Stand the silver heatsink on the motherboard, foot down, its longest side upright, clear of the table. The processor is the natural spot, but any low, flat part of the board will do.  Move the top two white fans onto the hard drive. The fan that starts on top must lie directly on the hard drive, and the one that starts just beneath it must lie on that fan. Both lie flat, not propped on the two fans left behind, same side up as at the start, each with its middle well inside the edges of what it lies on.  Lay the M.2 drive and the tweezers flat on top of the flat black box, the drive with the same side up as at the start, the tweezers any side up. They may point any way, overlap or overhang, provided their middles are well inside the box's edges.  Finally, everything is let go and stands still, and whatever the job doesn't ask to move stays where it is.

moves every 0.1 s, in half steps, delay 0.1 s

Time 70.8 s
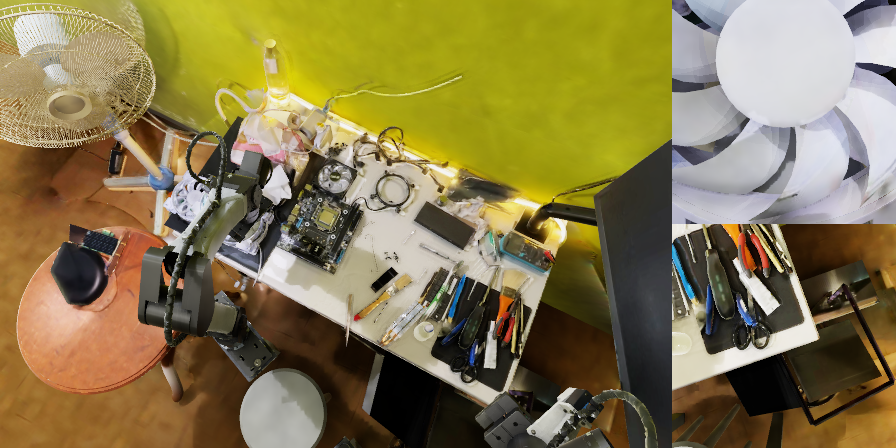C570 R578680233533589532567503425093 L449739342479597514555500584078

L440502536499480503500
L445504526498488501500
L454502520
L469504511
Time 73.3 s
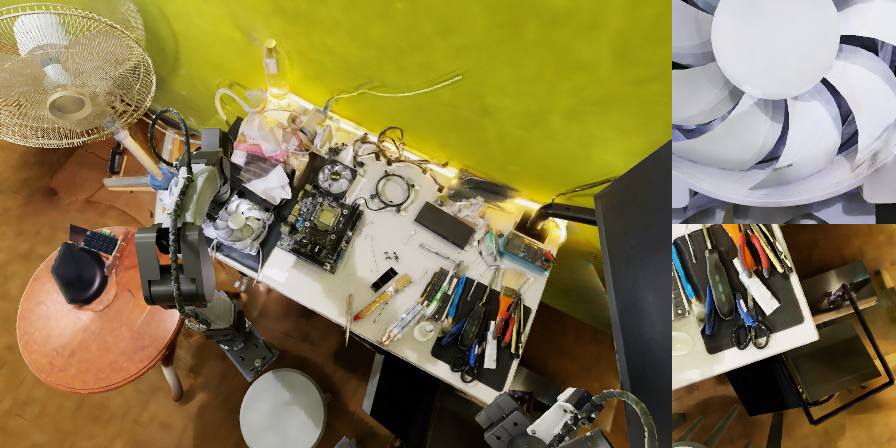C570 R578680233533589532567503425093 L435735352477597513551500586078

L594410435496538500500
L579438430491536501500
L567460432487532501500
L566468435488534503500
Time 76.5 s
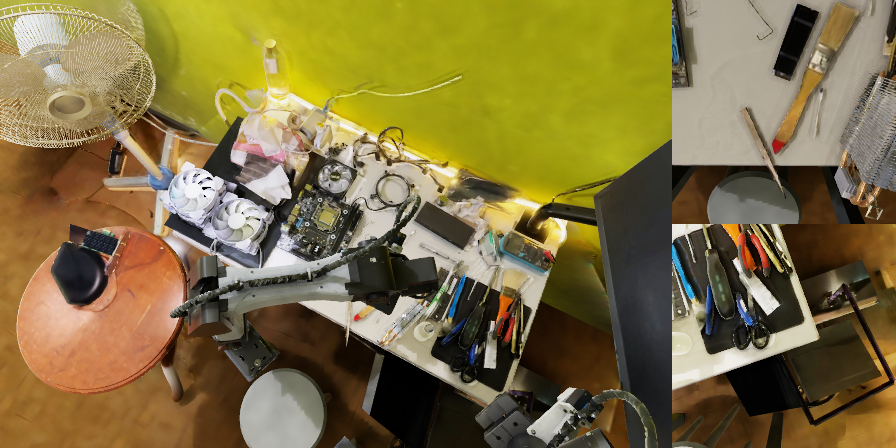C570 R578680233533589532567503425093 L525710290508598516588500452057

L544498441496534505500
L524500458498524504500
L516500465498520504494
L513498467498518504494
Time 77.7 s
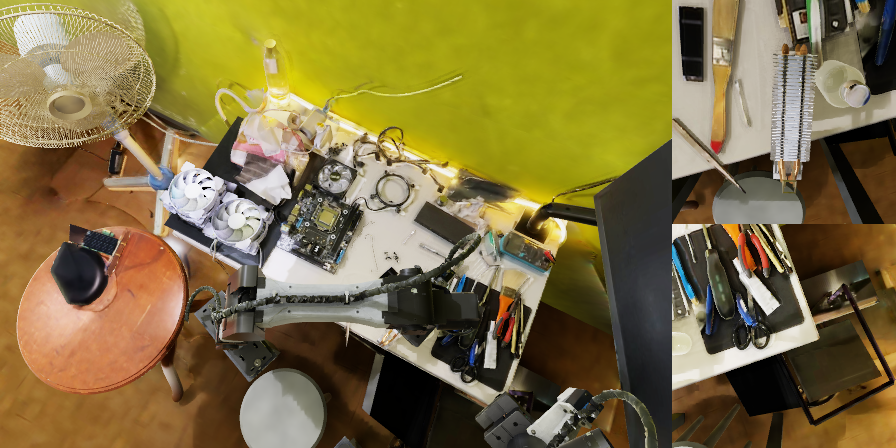C570 R578680233533589532567503425093 L540709277512599510571499429047

L495502484500508504500
L494500490
L492502491
L492502491
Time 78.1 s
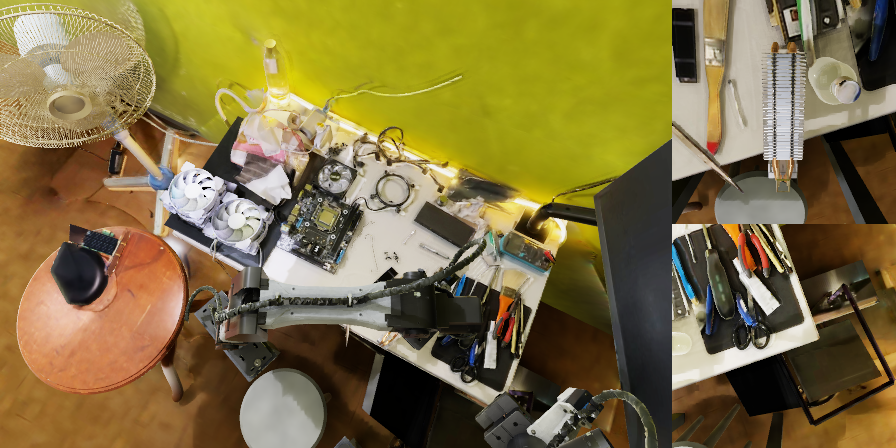C570 R578680233533589532567503425093 L540709276512599510569499427047

L492502491
L493502492
L495502496
hold
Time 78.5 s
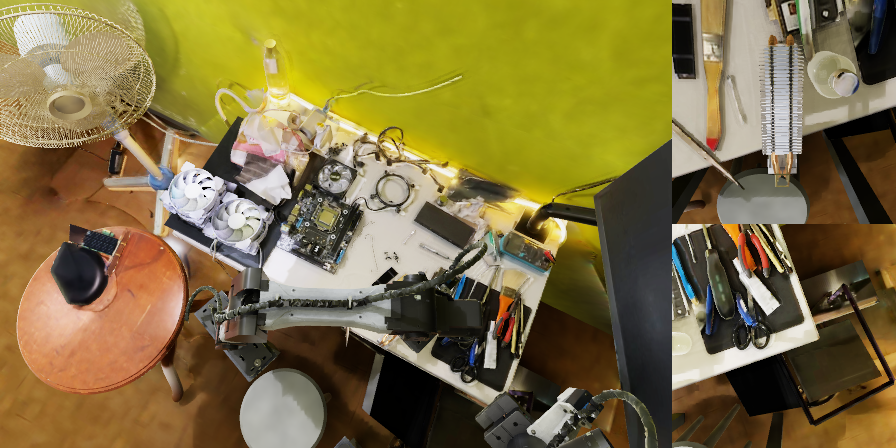C570 R578680233533589532567503425093 L540709275511599510568500426047

hold
hold
hold
L499530498488500503500
L501560497477502504500
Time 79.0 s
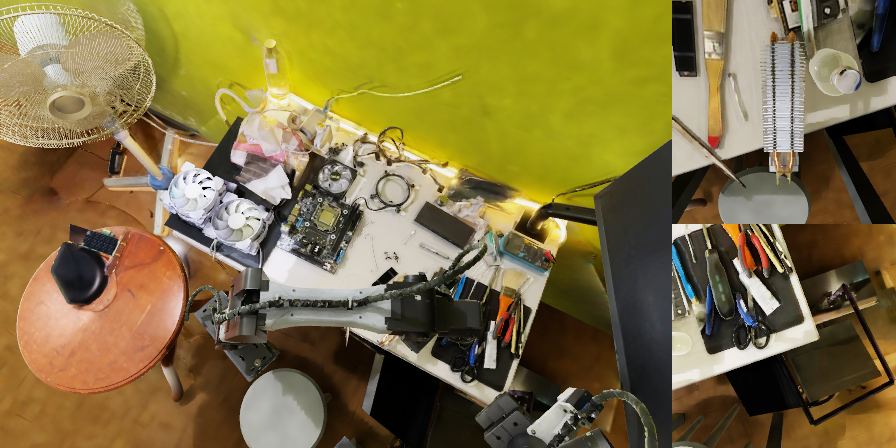C570 R578680233533589532567503425093 L539710275511599510568500426047

L500570496474502506500
L504576500472502507500
L512572497473502505500
L511560496479502503500
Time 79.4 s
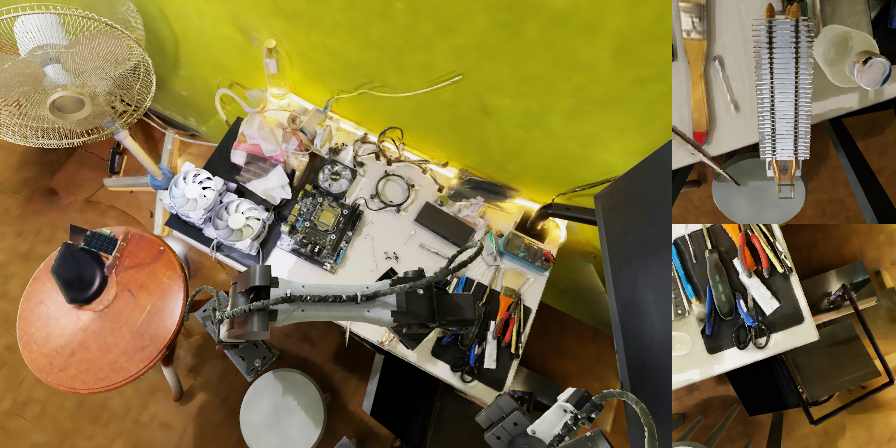C570 R578680233533589532567503425093 L538720275505600499567496426047

L508560498483502510500
L508552498488502514500
L505544501491502512500
L505536504493500511500
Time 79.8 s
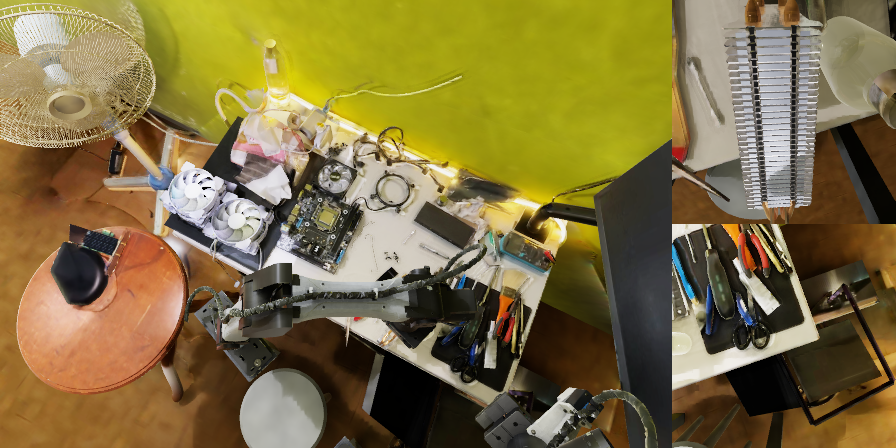C570 R578680233533589532567503425093 L539730274498600492567496426047

L503524505493500509500
L504518507493498509500
L501518506494498510500
L496518505494498510500
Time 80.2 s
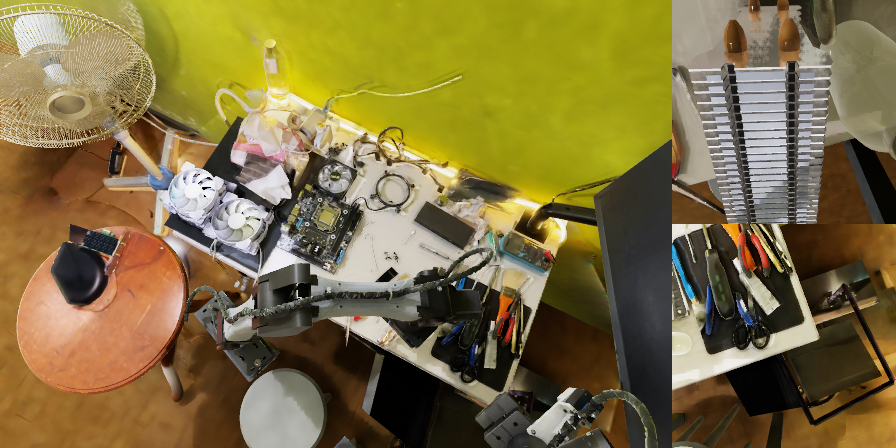C570 R578680233533589532567503425093 L540735274493599490567498426047

L493510504495500508500
L494510506497500507500
L497510507497498507500
L498514508497498507500
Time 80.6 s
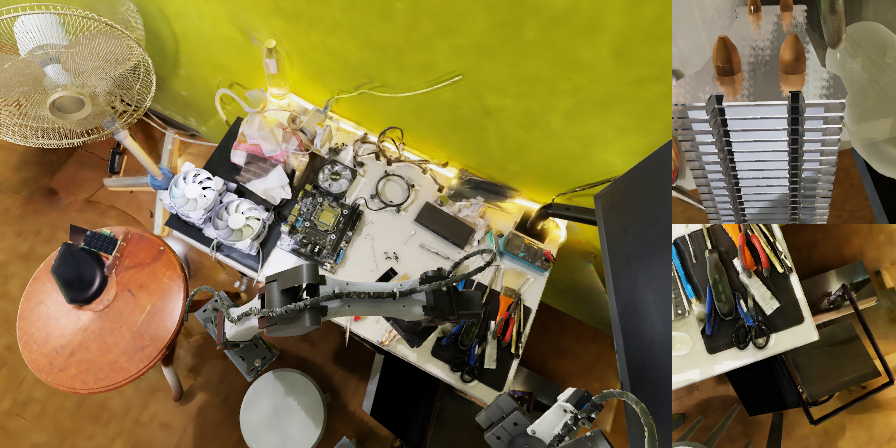C570 R578680233533589532567503425093 L540737275489599489566499425047

L495512508497498507500
L494506506496498505500
L496500505498498504491
L496498505497498502491
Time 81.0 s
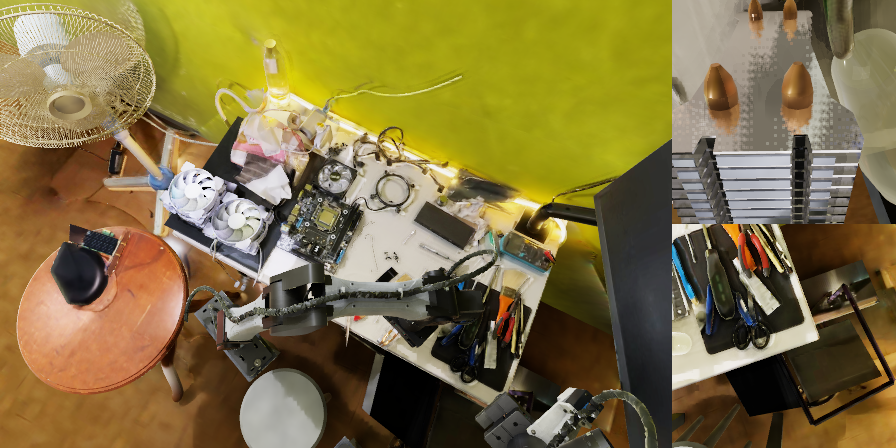C570 R578680233533589532567503425093 L540739275487599489567500425046

L496498505497498502482
L493498504497498502482
L495500503497498502482
L497500502499498503482
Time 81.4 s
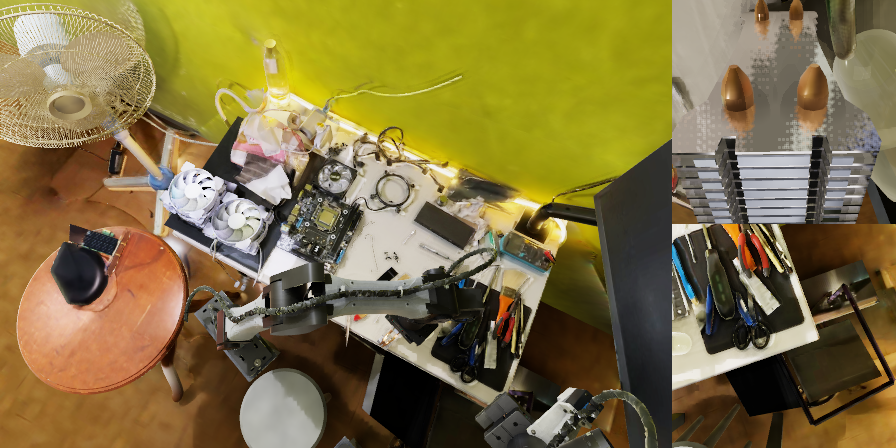C570 R578680233533589532567503425093 L540739275487598488567500426033

L496500500499498503491
L496500500501500502491
L496500500501500502491
hold
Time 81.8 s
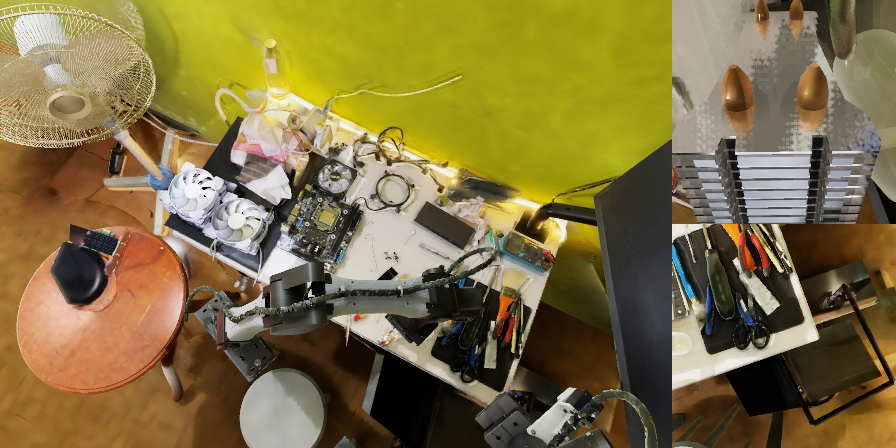C570 R578680233533589532567503425093 L540739275487598488567500426033

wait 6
L487462505508494498490
L478426511518490494490
L471406522529484490490
L475388536539482479490
L483394545546478472490
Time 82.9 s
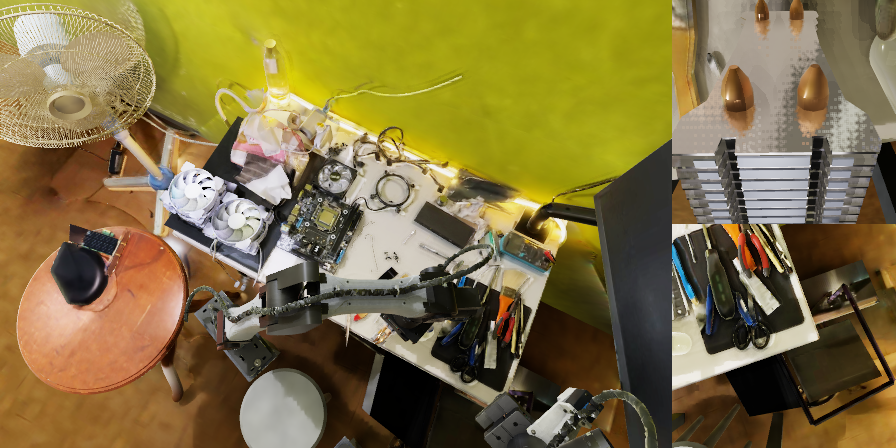C570 R578680233533589532567503425093 L536734277484599493570507429033

L483412550551478472490
L482436555553474475490
L481448562555474474490
L486448567555474472490
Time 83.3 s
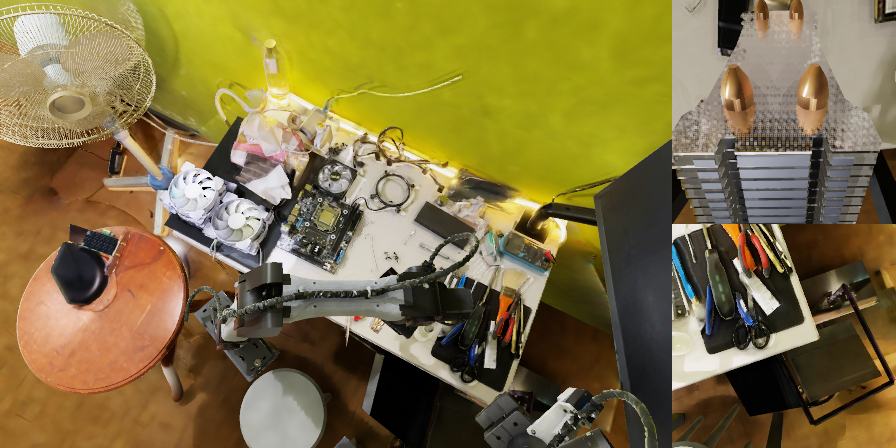C570 R578680233533589532567503425093 L532723283492599513577515438033

L491442571558474468490
L496438572560474464490
L497440574562474463490
L495446578562474463490
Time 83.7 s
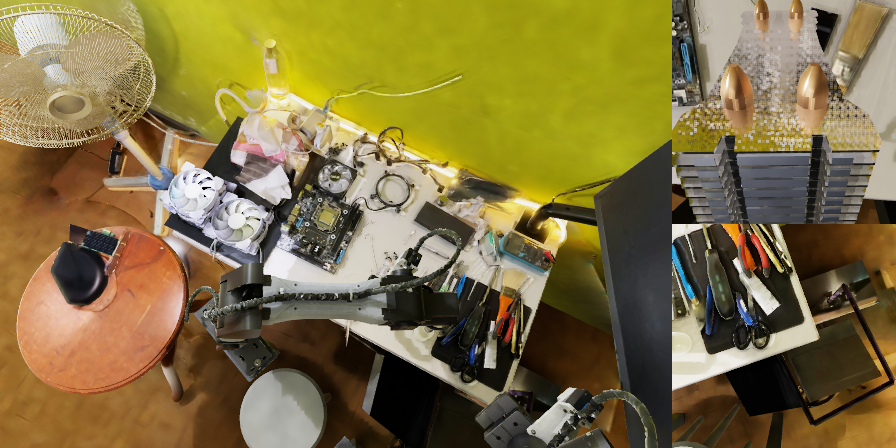C570 R578680233533589532567503425093 L526719291494594534584523451033

L493448581562476463490
L489454591563476460490
L485456600563476460490
L497456581551482465490
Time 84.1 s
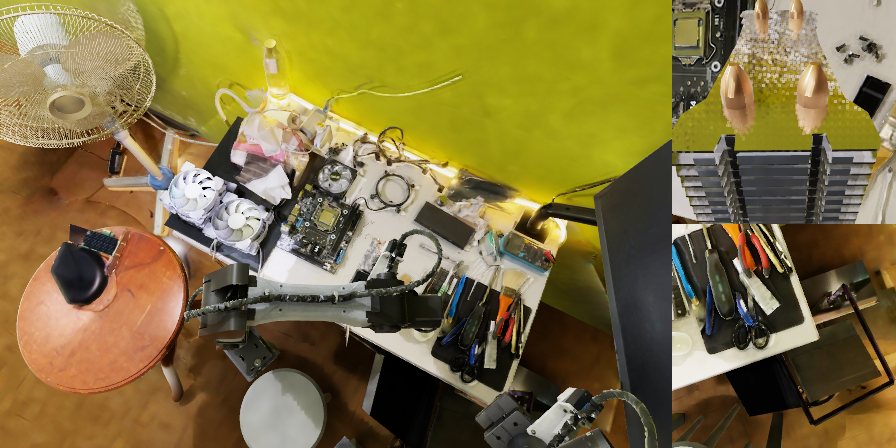C570 R578680233533589532567503425093 L521718300495584554590527465033

L497460585552482462490
L496466591555482463490
L495470578549484466490
L495464585551482465490
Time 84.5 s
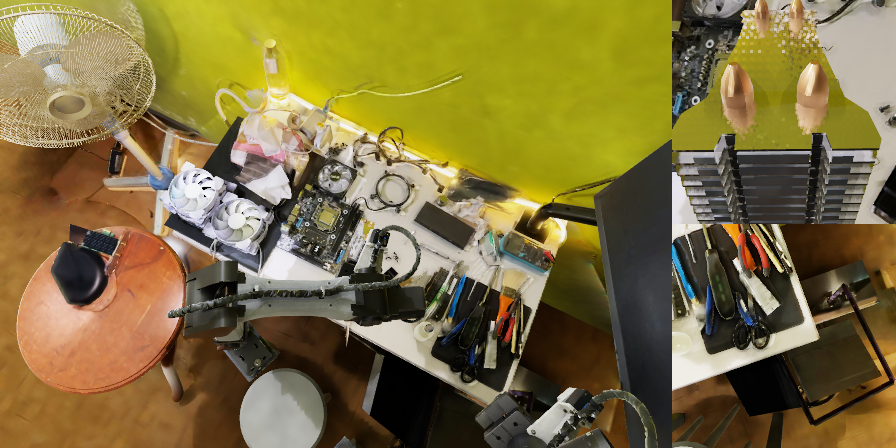C570 R578680233533589532567503425093 L516720310495574568594527477033

L497462588556482462490
L495462578551486465490
L492460584555484467490
L494456587560484464490
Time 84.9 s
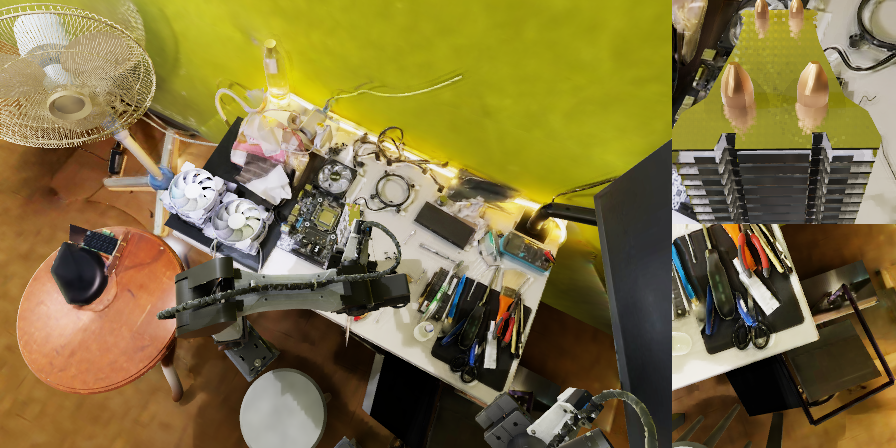C570 R578680233533589532567503425093 L511723319493563577596524489033

L497454576555486467490
L493454581558484468490
L493450586563482465490
L487458584565480464490
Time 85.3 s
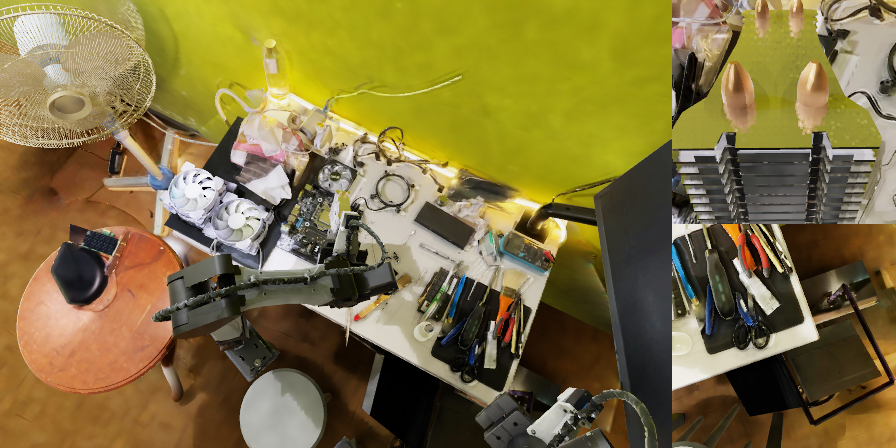C570 R578680233533589532567503425093 L506727329492550586598521497033

L488460577563478465490
L500468558556482464490
L503482545548484467490
L501496530541486471490
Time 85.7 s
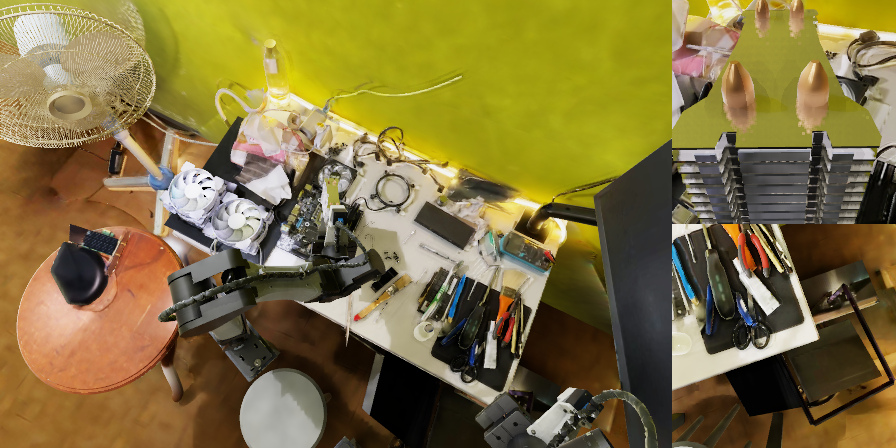C570 R578680233533589532567503425093 L502732338490535593599515505033

L502496522536488471490
L503488517534488471490
L505470516531488470490
L503474512526488473490
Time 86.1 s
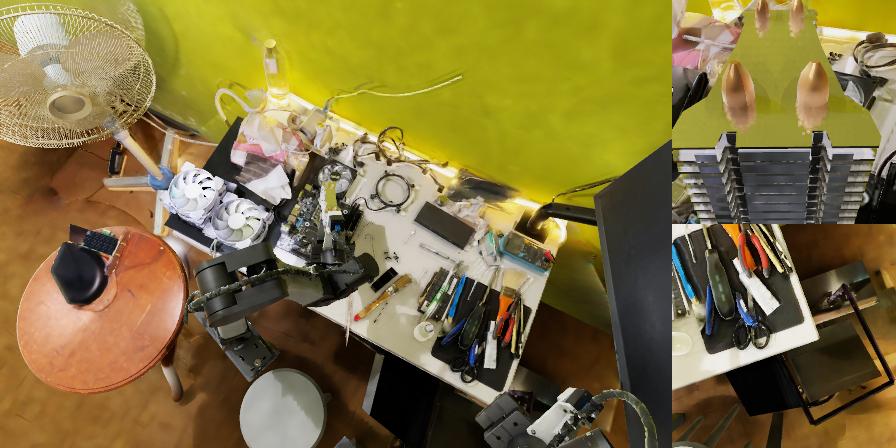C570 R578680233533589532567503425093 L501739340489528596599512508033

L499480510522490478490
L495484508518490480490
L493482504516492484490
L493486504512492486490
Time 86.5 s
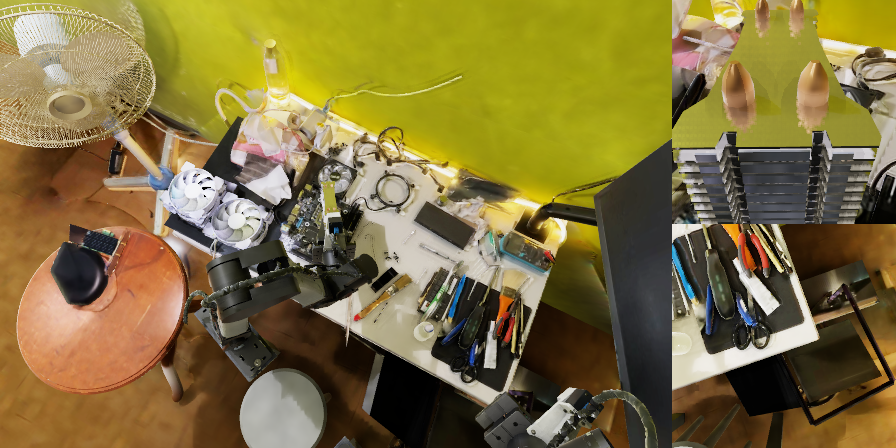C570 R578680233533589532567503425093 L502739341489523597599506510033

L492492502512492488490
L492498502510494489490
L491502501510494489490
L493502500508496490490
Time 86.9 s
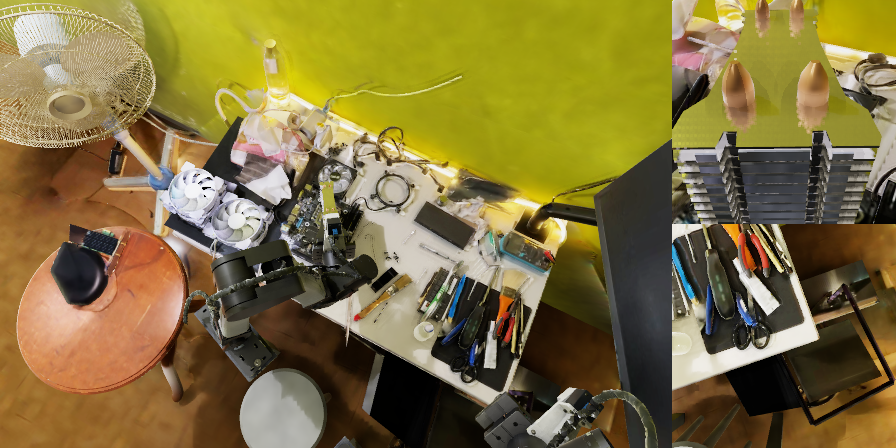C570 R578680233533589532567503425093 L502740341488521597599504512033

L493502500505498492490
L495502499503498493490
L495502499
L495502499
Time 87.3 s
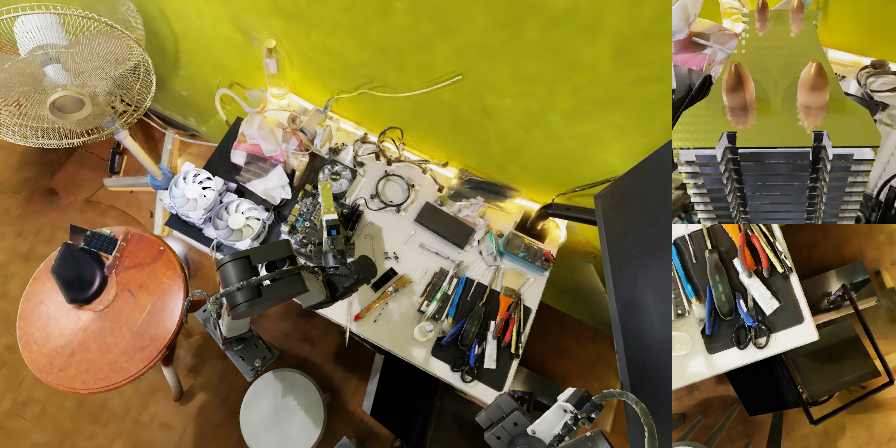C570 R578680233533589532567503425093 L501740341487520597599502513033

L495502499
L495502499
L496500500
hold
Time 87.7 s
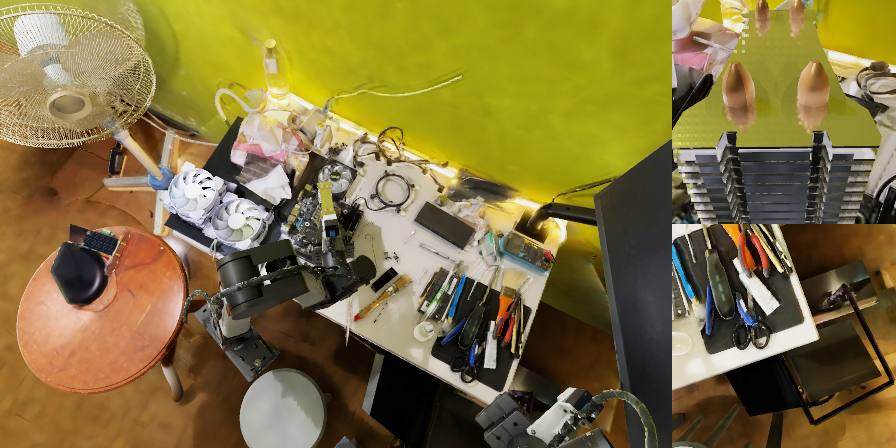C570 R578680233533589532567503425093 L501740341487519597599500513033

hold
hold
L498500501501500502528
L498500501501500502528
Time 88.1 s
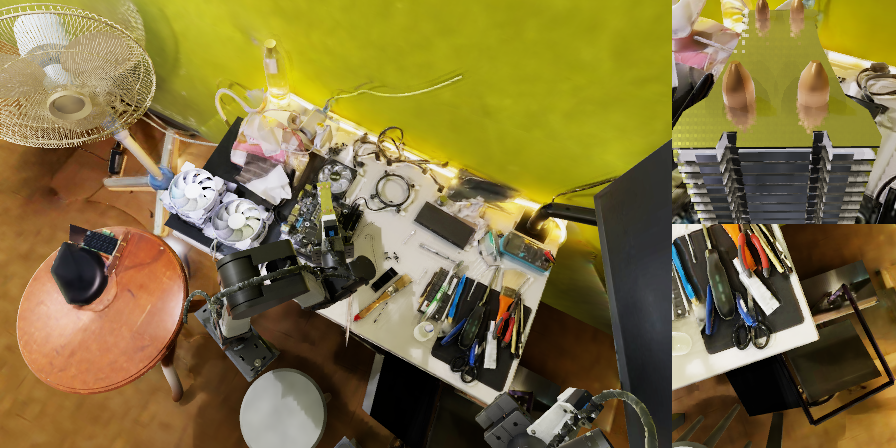C570 R578680233533589532567503425093 L501740341487519597599500513037

L500498500500500500520
L508488502
L510486501503500493500
L511486503503500493500
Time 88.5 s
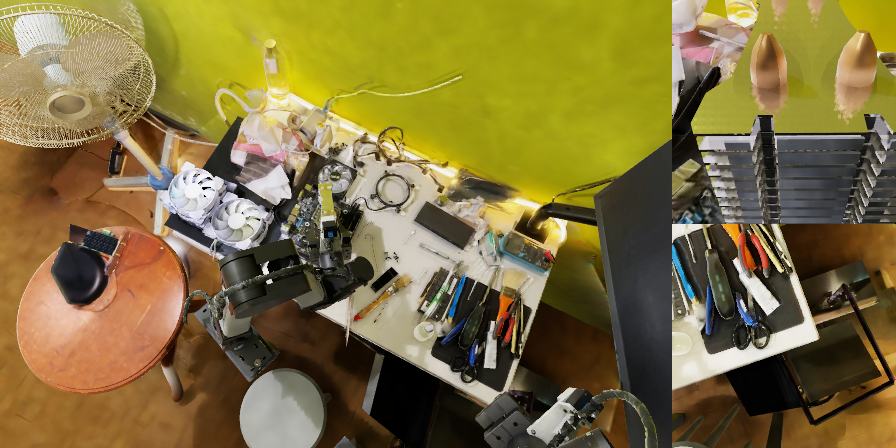C570 R578680233533589532567503425093 L499742341486520597599503513060

L515474475501512495500
L520462448500524496500
L517460434500530496500
L511474433493524500500
